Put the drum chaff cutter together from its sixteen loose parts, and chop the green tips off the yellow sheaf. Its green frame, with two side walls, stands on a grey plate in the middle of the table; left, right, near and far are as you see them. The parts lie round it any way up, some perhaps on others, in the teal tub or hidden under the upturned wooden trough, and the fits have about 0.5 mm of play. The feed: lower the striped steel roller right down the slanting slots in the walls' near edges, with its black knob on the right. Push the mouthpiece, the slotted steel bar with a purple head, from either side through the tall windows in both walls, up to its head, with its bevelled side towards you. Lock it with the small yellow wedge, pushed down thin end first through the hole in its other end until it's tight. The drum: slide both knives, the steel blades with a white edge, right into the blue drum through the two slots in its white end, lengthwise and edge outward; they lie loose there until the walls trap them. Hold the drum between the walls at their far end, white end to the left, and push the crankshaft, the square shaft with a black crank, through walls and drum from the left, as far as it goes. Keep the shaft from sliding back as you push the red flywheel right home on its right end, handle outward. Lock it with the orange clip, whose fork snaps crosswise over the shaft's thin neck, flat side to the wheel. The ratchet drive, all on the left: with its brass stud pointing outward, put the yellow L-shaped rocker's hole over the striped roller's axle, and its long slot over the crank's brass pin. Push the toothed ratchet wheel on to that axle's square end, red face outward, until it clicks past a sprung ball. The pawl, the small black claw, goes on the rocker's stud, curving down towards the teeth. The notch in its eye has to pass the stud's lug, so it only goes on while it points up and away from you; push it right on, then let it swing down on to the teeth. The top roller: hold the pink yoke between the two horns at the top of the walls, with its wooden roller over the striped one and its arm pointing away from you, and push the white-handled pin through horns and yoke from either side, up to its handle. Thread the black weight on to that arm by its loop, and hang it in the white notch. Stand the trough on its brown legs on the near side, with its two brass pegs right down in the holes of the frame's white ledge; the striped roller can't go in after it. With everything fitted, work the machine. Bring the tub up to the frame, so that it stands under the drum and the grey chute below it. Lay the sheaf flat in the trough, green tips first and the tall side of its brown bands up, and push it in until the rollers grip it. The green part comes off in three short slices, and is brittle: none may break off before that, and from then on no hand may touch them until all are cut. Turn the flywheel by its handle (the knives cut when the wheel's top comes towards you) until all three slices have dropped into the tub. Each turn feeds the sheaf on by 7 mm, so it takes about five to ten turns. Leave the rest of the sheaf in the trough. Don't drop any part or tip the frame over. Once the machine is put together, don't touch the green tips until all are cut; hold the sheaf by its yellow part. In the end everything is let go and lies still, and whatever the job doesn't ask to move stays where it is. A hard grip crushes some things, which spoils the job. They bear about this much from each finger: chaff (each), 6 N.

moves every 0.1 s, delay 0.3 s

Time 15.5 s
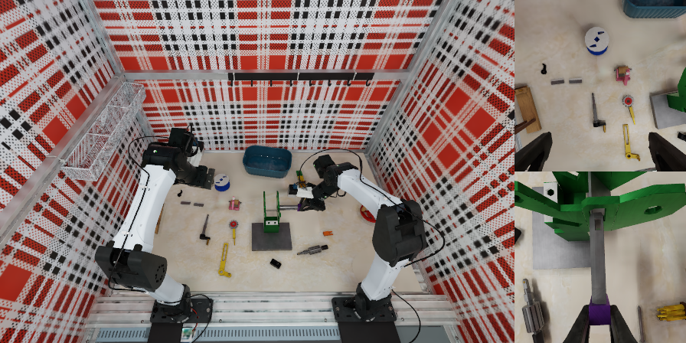C551 R542696362451587499501502600016 L450657367507591542599500483091

R492496503
R492496503
R492496503
R492496503502499502490
